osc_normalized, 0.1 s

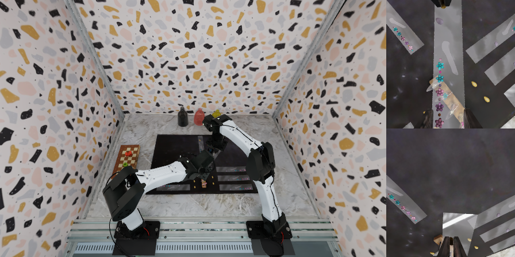R 371 -79 97, 0 -4 -100, -53 -85 3, 5. L 262 -8 98, 45 -32 -83, -59 -81 0, 31. Camera -122 60 878, 65 -1 -76, 0 -100 1

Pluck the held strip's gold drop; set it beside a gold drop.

[-0.032, 0.009, -0.002, 0.004, -0.001, 0.068, 0.96, 0.020, 0.133, -0.003, -0.001, 0.001, -0.155, 0.58]
